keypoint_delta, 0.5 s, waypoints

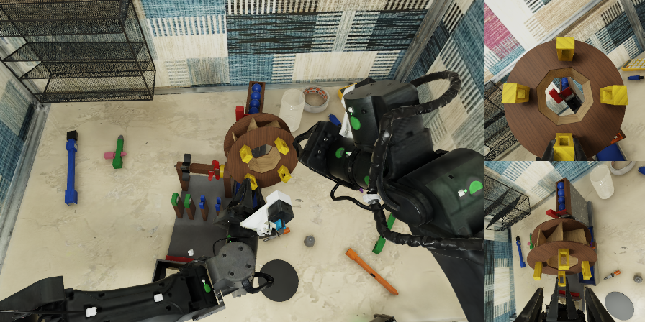R 105 457 281, -35 70 62, 82 55 -15, 42. L 11 585 271, 14 2 99, 79 60 -13, 17. Camera 827, -1 87 49, 100 1 0

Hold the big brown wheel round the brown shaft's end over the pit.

R500499500504503499496498501 L515483503501473498527495495
